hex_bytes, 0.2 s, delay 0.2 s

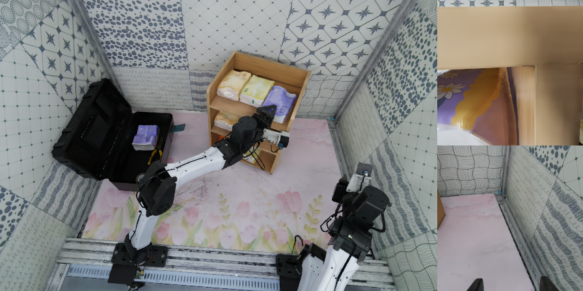R 426 665 329, 42 34 84, 91 -17 -38, 45. L 193 634 574, 65 5 76, -4 100 -3, 80. Camera 959, 0 82 57, 100 0 0

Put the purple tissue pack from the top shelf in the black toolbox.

8008008008008008008168557E471681D8087F81C7
